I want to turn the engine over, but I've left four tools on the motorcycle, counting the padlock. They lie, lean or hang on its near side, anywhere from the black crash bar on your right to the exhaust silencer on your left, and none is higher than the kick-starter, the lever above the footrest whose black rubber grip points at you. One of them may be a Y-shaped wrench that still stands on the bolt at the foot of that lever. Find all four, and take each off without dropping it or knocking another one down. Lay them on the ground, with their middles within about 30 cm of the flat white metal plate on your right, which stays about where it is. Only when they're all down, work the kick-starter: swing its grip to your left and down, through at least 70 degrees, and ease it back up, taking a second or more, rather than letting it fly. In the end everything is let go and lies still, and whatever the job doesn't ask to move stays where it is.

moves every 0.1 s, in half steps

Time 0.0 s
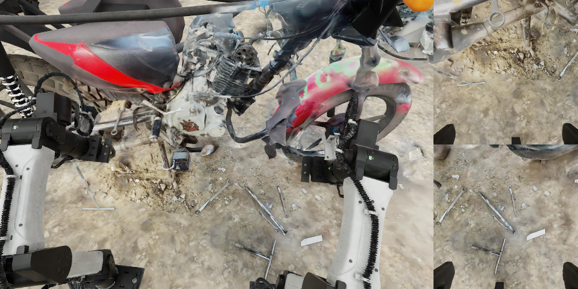C550 R580638340509586550599498486094 L417637358505586551600500491094

R479504494504500502500
R461510488510498501500
R434514480516498500500
R423502477524500500500
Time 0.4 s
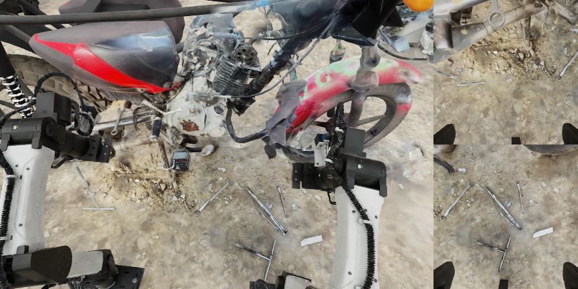C550 R572642337505586550600500491094 L417637358505586551600500491094

R432494484528504499500
R439496494528508501500
R438502500526510502500
R452500507522512502500
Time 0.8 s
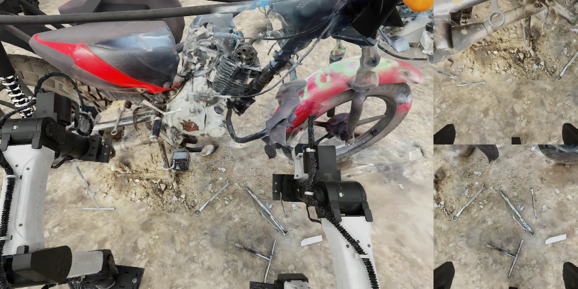C550 R558645333501582557600501497094 L417637358505586551600500491094

R451496509522514502500
R449496511524514502500
R459494510522512502500
R457496512522514502500
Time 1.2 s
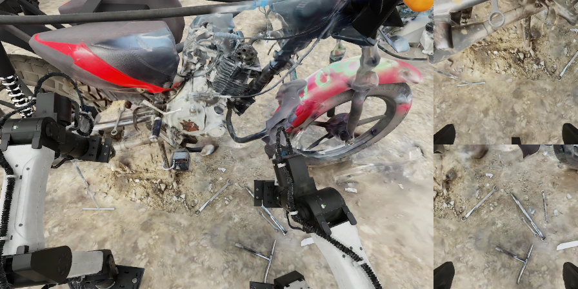C550 R548647332500579561600501500094 L417637358505586551600500491094

R453494515524516502500
R449494513522512502500
R445498517520512502500
R444498523520514502500
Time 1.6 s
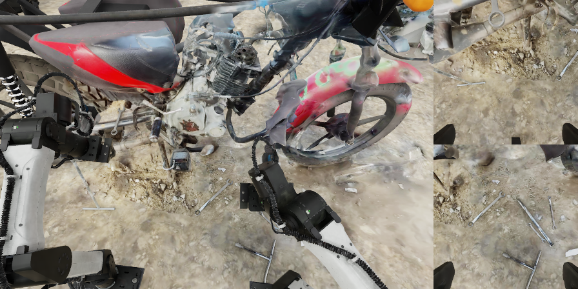C550 R537648332500575566600500500094 L417637358505586551600500491094

R432504525520512502500
R426506527520510502500
R426506529520512502500
R427502531520510504500
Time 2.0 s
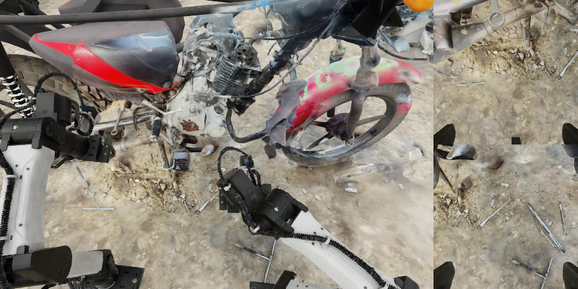C550 R523652334500572569600498502094 L417637358505586551600500491094

R423502531520508504493
R423500533520508504493
R419498534520506504500
R417492534521504506491
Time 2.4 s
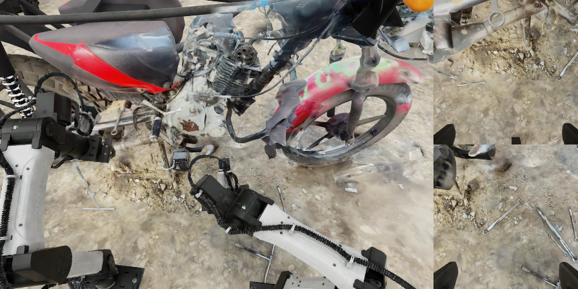C550 R511658336501570571600495504086 L417637358505586551600500491094

R413484536521504508491
R411478539521502510495
R409480539521502510500
R411484539521502508500
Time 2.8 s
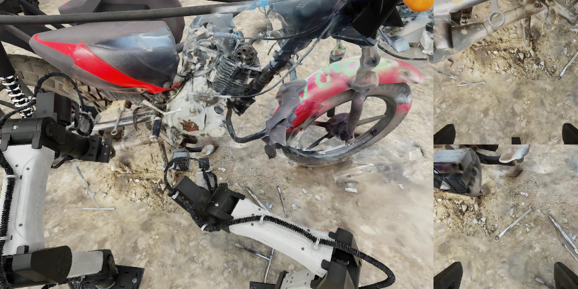C550 R497660340498567574600495507079 L417637358505586551600500491094

R409486539521500508500
R409486539519500508500
R409486539519500506500
R411484539519500506500
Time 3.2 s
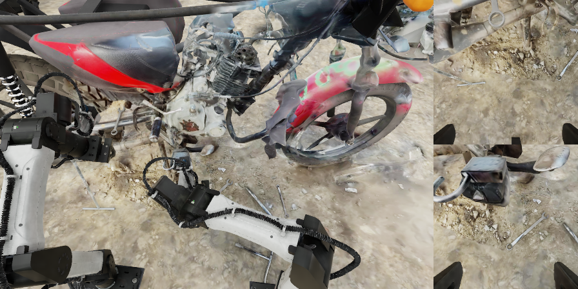C550 R483663345496564577600496509079 L417637358505586551600500491094

R434482528516500504500
R446482525516500502500
R452482525514500503500
R448482525514498503500
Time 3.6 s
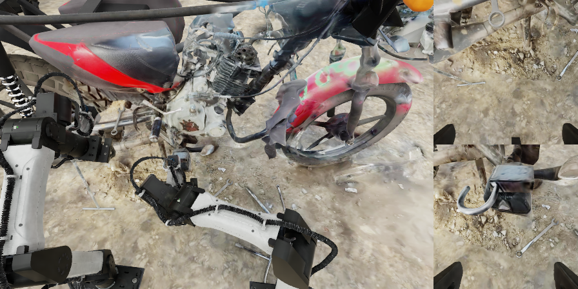C550 R475664348494561579599497510079 L417637358505586551600500491094

R452486523514498501500
R462486518514498499500
R469482515512500501500
R473480515512500501500
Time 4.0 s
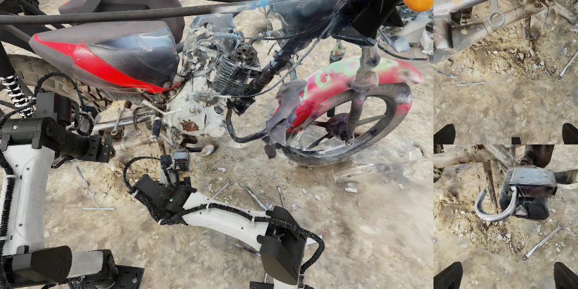C550 R470665349493560579599497512079 L417637358505586551600500491094

R473480515512502501500
R473484515512500501500
R473486513510500499500
R475488512510500499500
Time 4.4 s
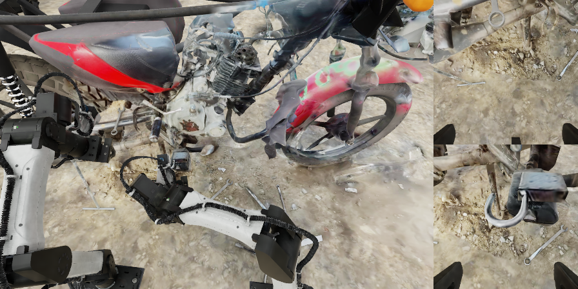C550 R467665350492559580599497512079 L417637358505586551600500491094

R479484512510502499500
R485484509510502499500
R489482507510502499500
R491482507508502499500
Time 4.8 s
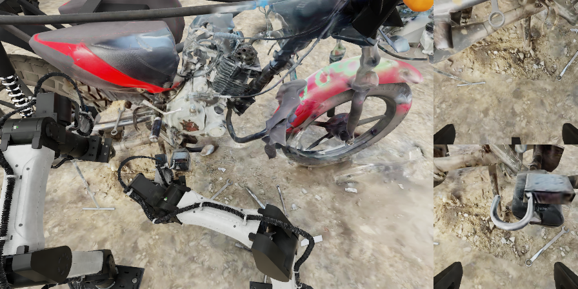C550 R466665351492559580599497512079 L417637358505586551600500491094

R491482507508502501500
R491484507508502499500
R493486507508502499500
R493486507508502499500
R493486507508502499500
R493486507508502499500
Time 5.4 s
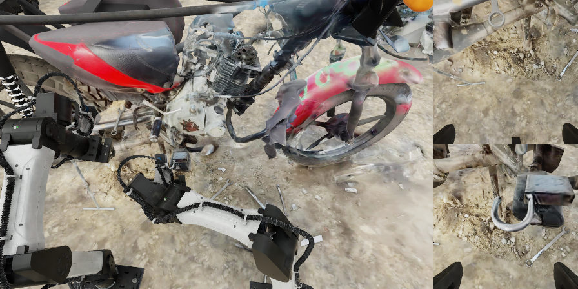C550 R466665351492559581599497512079 L417637358505586551600500491094

R493486507508502499500
R493488507508502499500
R494490505
R496494502
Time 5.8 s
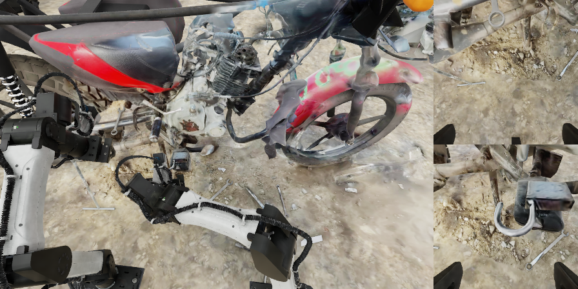C550 R465664351493556582599496512079 L417637358505586551600500491094

R498496502
R498496502
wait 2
R500502518500504500495
R499506536500506500495
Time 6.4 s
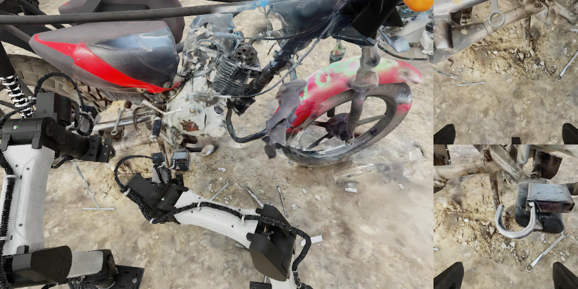C550 R464663352493556583599496511076 L417637358505586551600500491094

R501512554500510500495
R508516564500514500500
R512516567500514500500
R512512563500514502500
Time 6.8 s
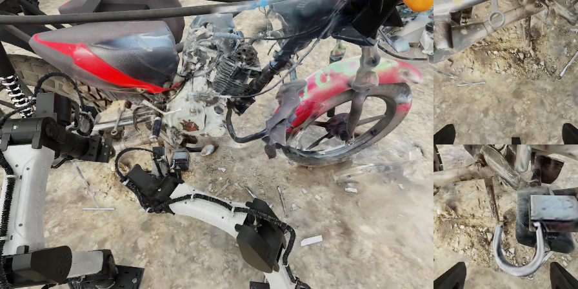C550 R464666360497556583600496506073 L417637358505586551600500491094

R511510549500510502500
R510506539500508502500
R510504525500506500500
R508502517
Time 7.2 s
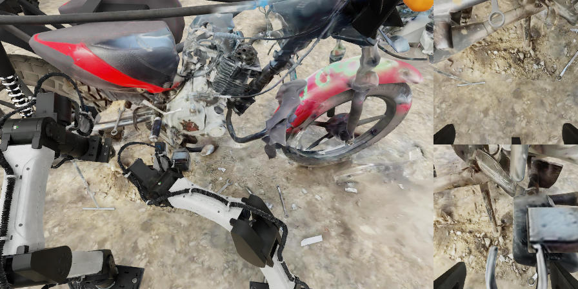C550 R464667365500555583600497503073 L417637358505586551600500491094

R507502511500504500460
R509504511498504500460
R509504509498504500460
R511504509498502500460
